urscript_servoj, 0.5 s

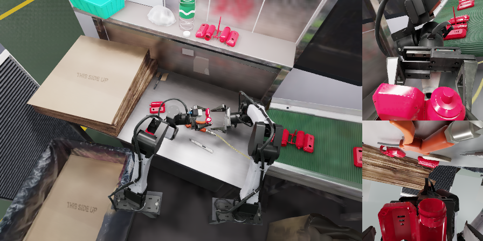R joints -3 128 96 -66 -70 67, 414 -94 121, 1 94 -34, -97 -8 -25, 91. L joints -19 126 59 71 62 11, 410 -64 144, 17 -99 4, -95 -17 -26, 73. Camera -106 35 962, 51 4 -86, 9 -100 2
servoj([-0.0533, 2.2302, 1.6801, -1.1545, -1.2146, 1.1766]) # right
rq_move(1) # right
servoj([-0.3240, 2.1955, 1.0338, 1.2401, 1.0837, 0.1954]) # left
rq_move(53) # left

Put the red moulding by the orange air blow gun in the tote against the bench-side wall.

servoj([-0.1798, 2.2233, 1.8252, -1.4340, -1.0822, 0.8051]) # right
rq_move(0) # right
servoj([-0.1994, 2.0463, 0.8643, 1.1040, 1.1762, 0.2664]) # left
rq_move(90) # left
